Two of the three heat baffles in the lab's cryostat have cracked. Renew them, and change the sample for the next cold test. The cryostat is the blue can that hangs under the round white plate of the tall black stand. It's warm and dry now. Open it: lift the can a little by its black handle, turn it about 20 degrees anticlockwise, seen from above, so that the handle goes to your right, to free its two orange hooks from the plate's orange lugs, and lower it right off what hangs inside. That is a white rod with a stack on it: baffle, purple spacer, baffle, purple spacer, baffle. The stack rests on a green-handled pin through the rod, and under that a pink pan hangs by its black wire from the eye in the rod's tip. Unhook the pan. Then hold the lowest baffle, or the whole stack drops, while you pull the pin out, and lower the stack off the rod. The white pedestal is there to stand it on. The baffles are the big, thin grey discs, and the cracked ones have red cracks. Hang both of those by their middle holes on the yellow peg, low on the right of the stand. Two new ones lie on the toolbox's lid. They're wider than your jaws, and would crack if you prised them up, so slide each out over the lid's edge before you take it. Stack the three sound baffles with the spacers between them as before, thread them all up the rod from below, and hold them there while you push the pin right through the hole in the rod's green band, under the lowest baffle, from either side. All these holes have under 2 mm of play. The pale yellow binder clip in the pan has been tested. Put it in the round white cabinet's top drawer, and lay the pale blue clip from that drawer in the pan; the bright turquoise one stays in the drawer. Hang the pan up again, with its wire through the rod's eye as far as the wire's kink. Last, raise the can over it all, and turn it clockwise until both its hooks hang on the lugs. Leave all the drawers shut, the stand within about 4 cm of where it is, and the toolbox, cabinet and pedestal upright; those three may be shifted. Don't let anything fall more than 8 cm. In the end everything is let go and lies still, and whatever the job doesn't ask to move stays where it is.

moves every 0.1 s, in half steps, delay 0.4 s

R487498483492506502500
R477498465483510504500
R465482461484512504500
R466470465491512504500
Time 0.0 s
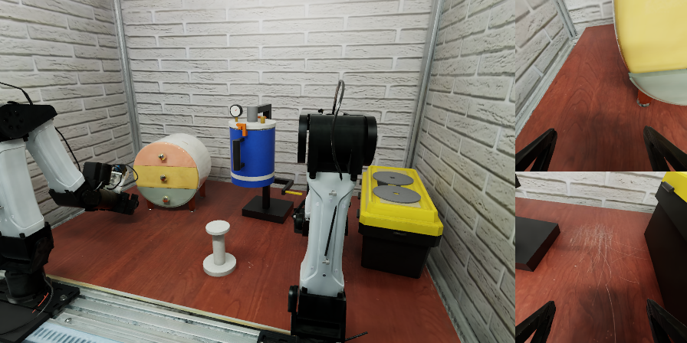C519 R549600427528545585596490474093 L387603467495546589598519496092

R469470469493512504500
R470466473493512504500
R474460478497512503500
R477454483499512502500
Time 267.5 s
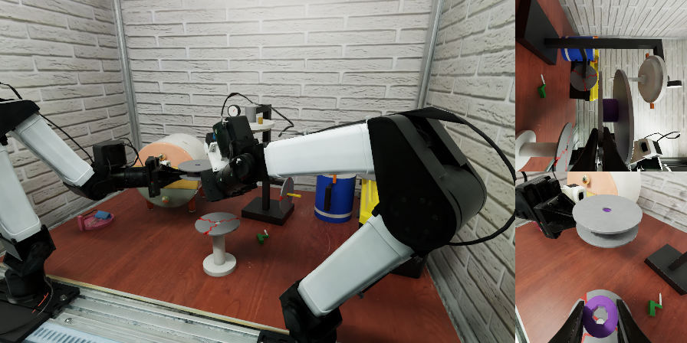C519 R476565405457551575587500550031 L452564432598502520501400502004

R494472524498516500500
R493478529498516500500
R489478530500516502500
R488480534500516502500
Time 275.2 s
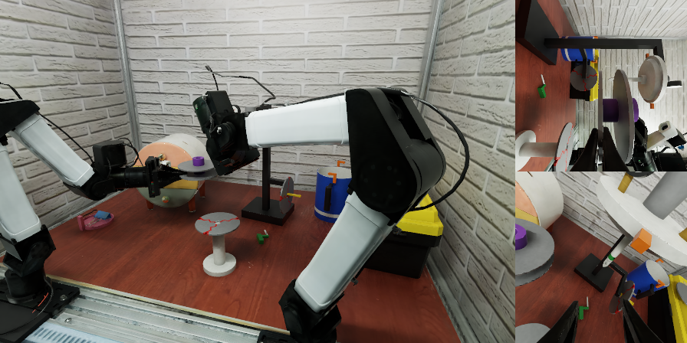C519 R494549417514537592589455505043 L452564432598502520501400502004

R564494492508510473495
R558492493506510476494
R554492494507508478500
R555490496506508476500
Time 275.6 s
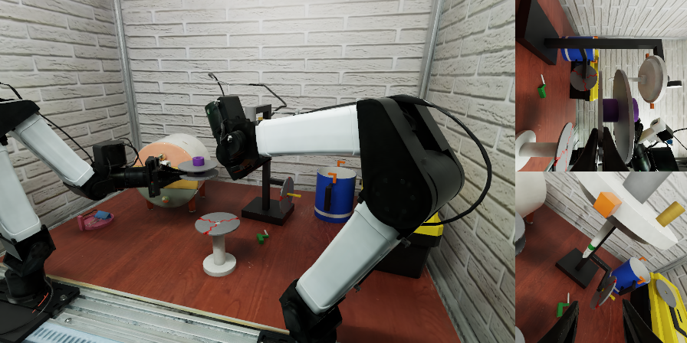C519 R503550416522533592583444500043 L452564432598502520501400502004

R557490498506508474500
R560490499504510474500
R560490499504510476500
R554490501505510478494
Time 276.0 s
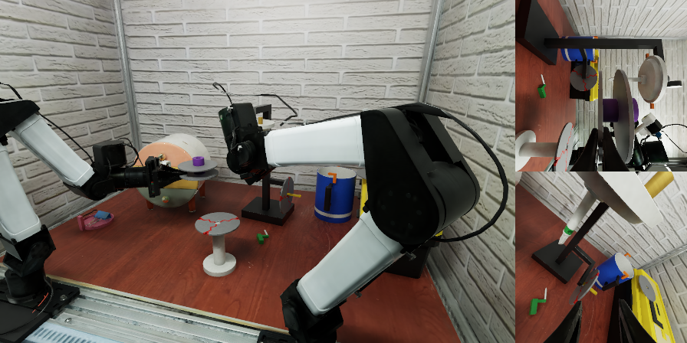C519 R511551416530529591576435495036 L452564432598502520501400502004

R548490500503508479494
R549488504503508479500
R553488507502508477500
R556494508502510477500
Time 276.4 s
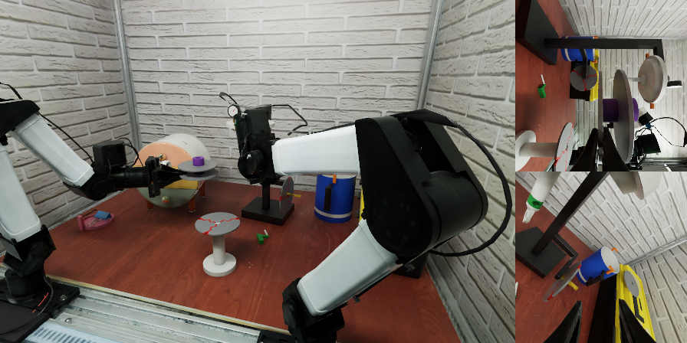C519 R521552416541524588566425490035 L452564432598502520501400502004

R551496512500508477500
R539498517499504482495
R536496518499502482495
R536496520499502482500
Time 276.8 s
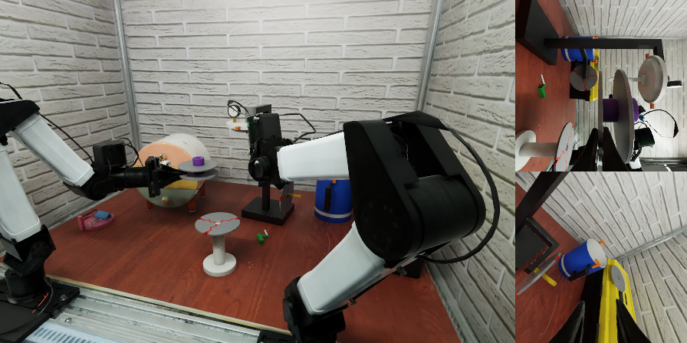C519 R531552417550520584556418486031 L452564432598502520501400502004

R539496523499502480500
R542498526497504480500
R540500529497504480500
R534498528497502482500
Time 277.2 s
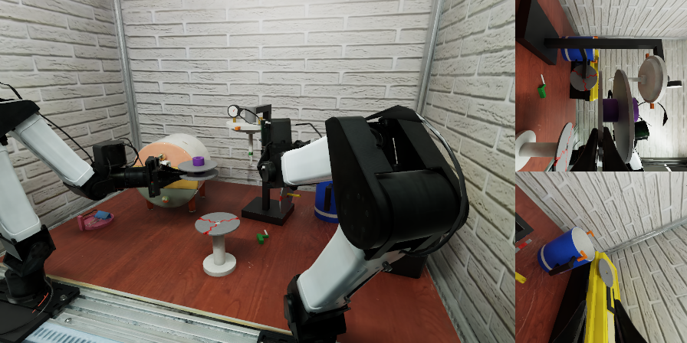C519 R539552419558516580547413483026 L452564432598502520501400502004

R530494527500500484500
R533490531500500484500
R538488534499500482500
R539488538499502482500
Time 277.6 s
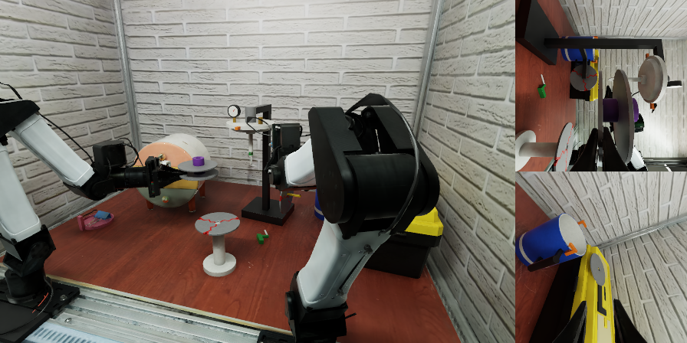C519 R548554422565513575536408484026 L452564432598502520501400502004

R537484540501500481500
R531474540504498483500
R528468538506498482500
R529466540505498480500
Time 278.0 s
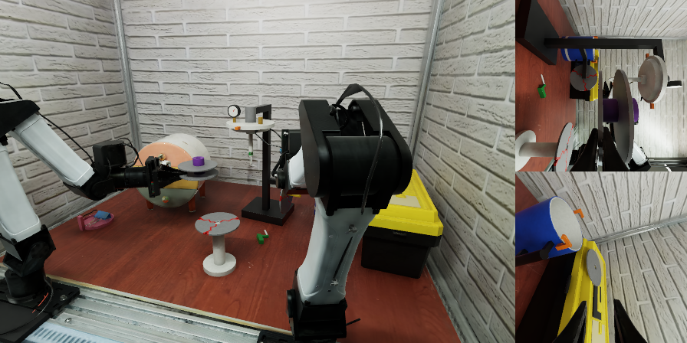C519 R554556426569512571529405487026 L452564432598502520501400502004

R532470545504498476500
R534476545502498475500
R532476543501498473500
R519468532505494478500
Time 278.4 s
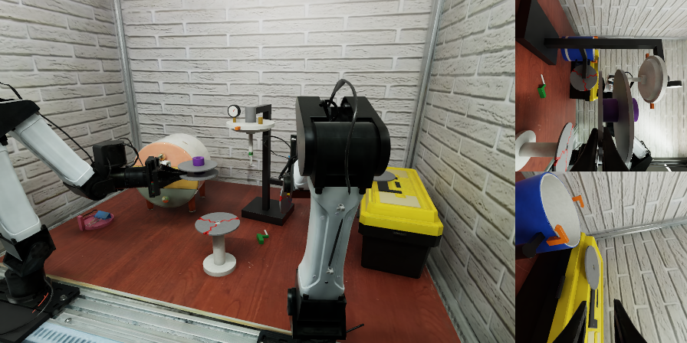C519 R562560430574509567520402492026 L452564432598502520501400502004

R511470528506494484500
R508474525507494488500
R508484525504494491500
R508492523502494491500
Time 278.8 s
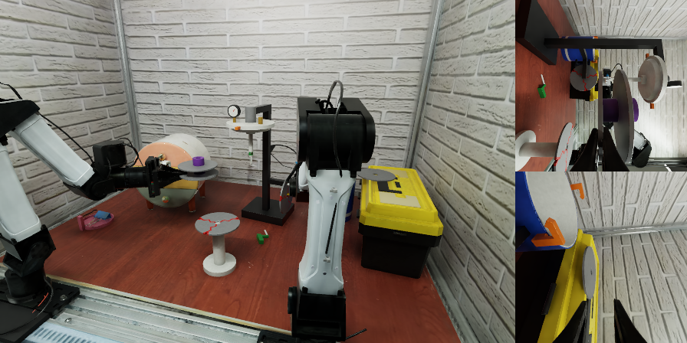C519 R568562435576506565511401496026 L452564432598502520501400502004

R507490519502494491500
R505486519502496493500
R505486519502496493500
R505486519502496493500
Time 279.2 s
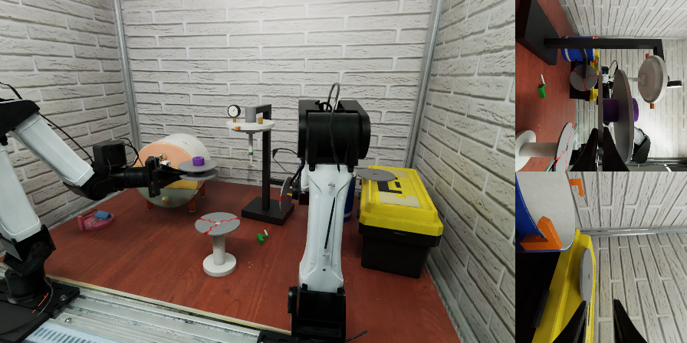C519 R571563437577502564505400497026 L452564432598502520501400502004

R506486517503496495500
R502484514505494495500
R499478513505494497500
R495478514507494496500
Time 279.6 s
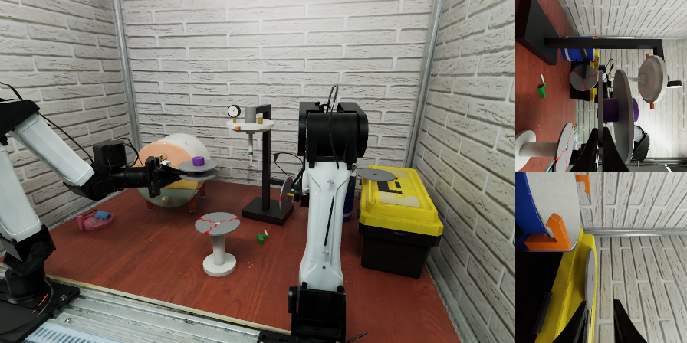C519 R572565439577502563502400500026 L452564432598502520501400502004

R495480514505494497500
R495480514505494497500
R497482511506494499500
R498488507
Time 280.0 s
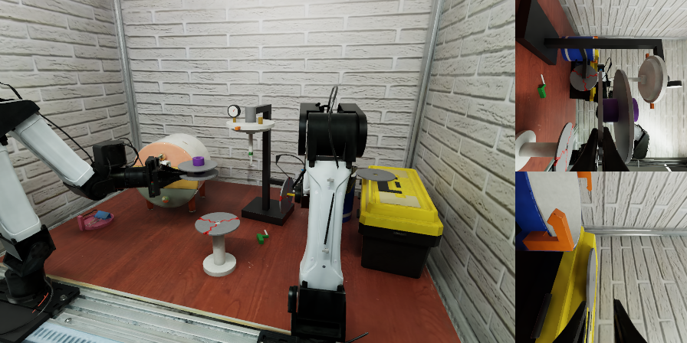C519 R573566439578502563501400501026 L452564432598502520501400502004

R499496502
hold
hold
hold
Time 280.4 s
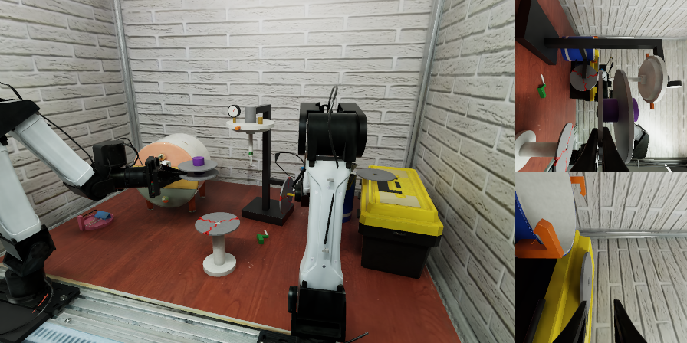C519 R573563440576500564500400499026 L452564432598502520501400502004

hold
R500506502502496500495
R497510505506490499495
R500528506504490499500
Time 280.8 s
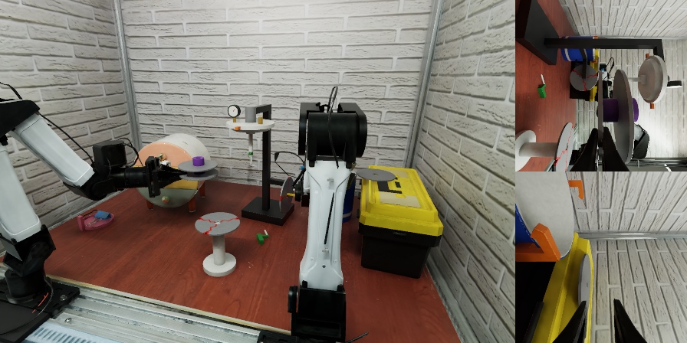C519 R573563441576499565500400498026 L452564432598502520501400502004

R499546504498490500500
R500552500492492502500
R503544497492494502500
R506530499494498501500
R506524500
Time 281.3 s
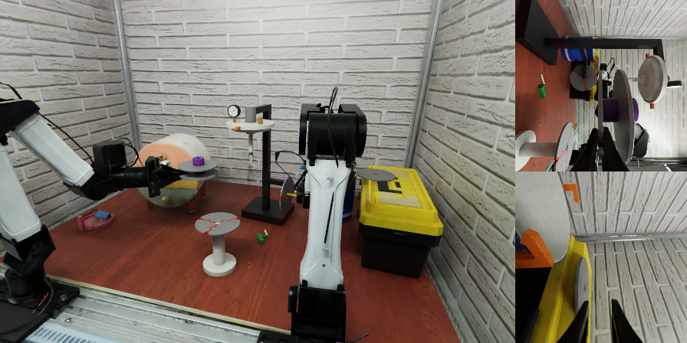C519 R573562442574496567500400495022 L452564432598502520501400502004

R507522502
R508516506
R508512508
R509508510
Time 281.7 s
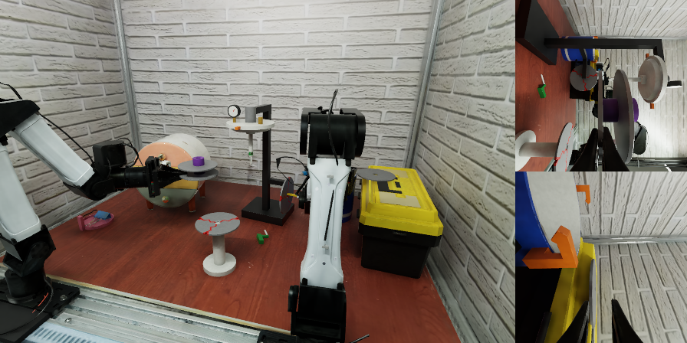C519 R575567443572498569500400497022 L452564432598502520501400502004

R509506512
R511508512
R511510512
R511514512
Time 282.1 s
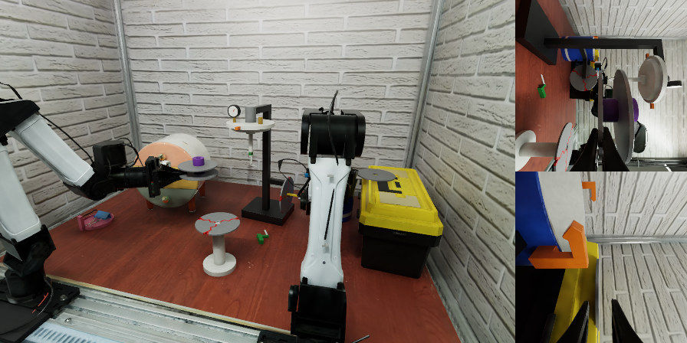C519 R576569443572498569500400498022 L452564432598502520501400502004

R512514514
R512514514
R514514513
R514514513
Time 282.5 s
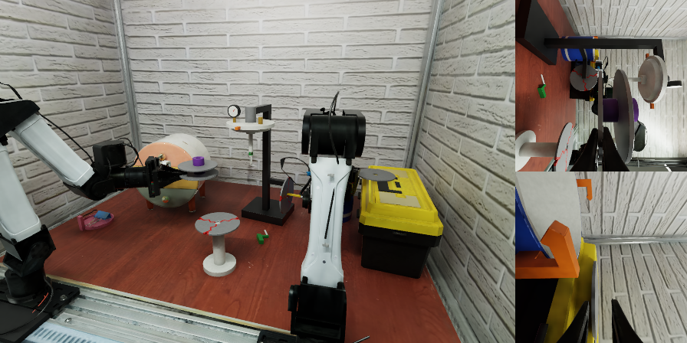C519 R578568445573497569500400496022 L452564432598502520501400502004

R509516510
R504516507
R499516504
R499516502
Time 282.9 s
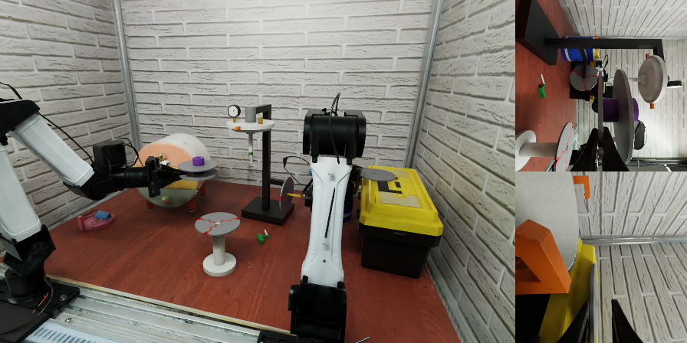C519 R580568447572497569499400496022 L452564432598502520501400502004

R499516502
R499514502
R500510502
R500506500
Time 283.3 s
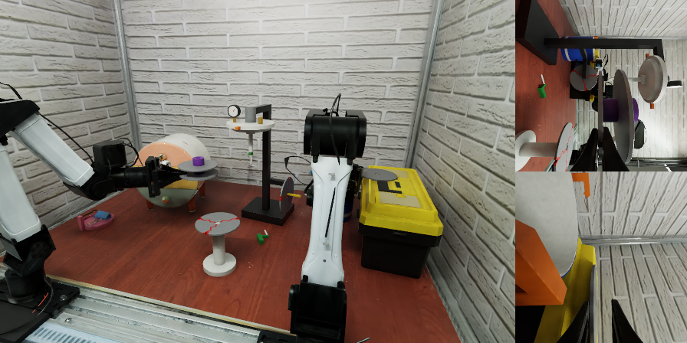C519 R581568447572497569500400496022 L452564432598502520501400502004

hold
hold
hold
R500500500502500500493
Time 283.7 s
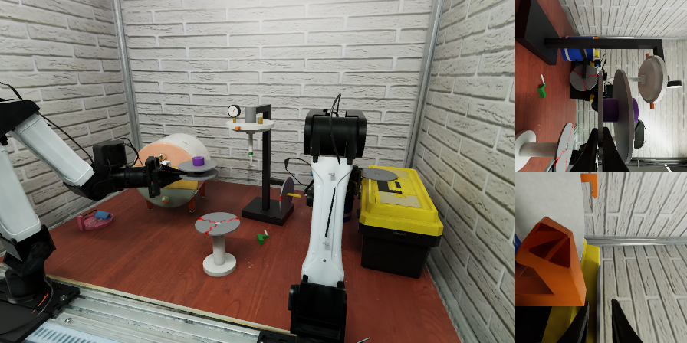C519 R581569448572499569500400499022 L452564432598502520501400502004

R502500500502500500493
R502500500500500500481
R502498500502500500485
hold
hold
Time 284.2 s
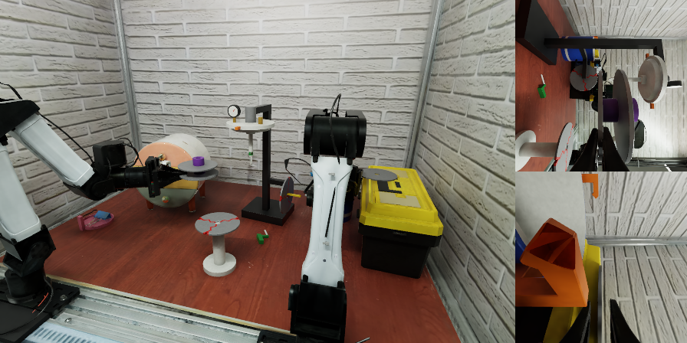C519 R581570448572500569501400499017 L452564432598502520501400502004

hold
hold
hold
hold
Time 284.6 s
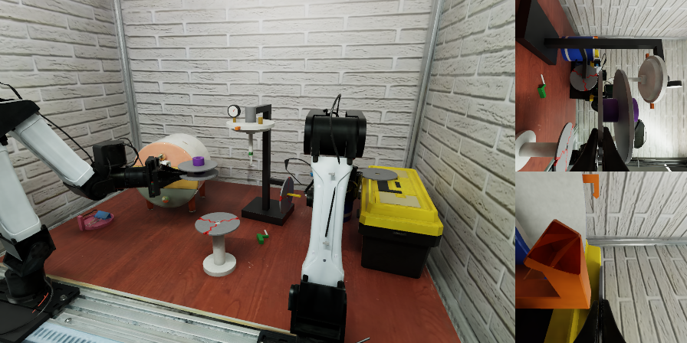C519 R581570448572500569501400499003 L452564432598502520501400502004

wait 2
R498490499498500500498
R497484497494500501498
R494468493494502501498
R491452488
R480442478500500500498
R473436468
R463448462
R460470458
R465488461494500501498
